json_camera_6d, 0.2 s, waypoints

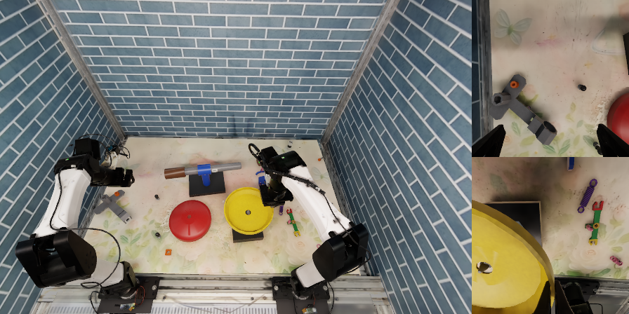R 133 172 766, 0 63 78, 99 -9 8, 4. L -446 90 814, -1 26 97, 100 1 1, 92. Camera 899, 2 -62 -78
{"right": {"position": [0.133, 0.172, 0.766], "rotation": [-0.117, -0.771, 0.626, 0.993, -0.089, 0.077], "gripper": 0.004}, "left": {"position": [-0.446, 0.090, 0.814], "rotation": [0.008, -0.966, 0.258, 1.000, 0.010, 0.005], "gripper": 0.092}}

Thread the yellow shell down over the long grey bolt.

{"right": {"position": [0.133, 0.175, 0.770], "rotation": [-0.114, -0.781, 0.614, 0.993, -0.081, 0.082], "gripper": 0.000}, "left": {"position": [-0.446, 0.090, 0.814], "rotation": [0.008, -0.966, 0.260, 1.000, 0.010, 0.004], "gripper": 0.092}}
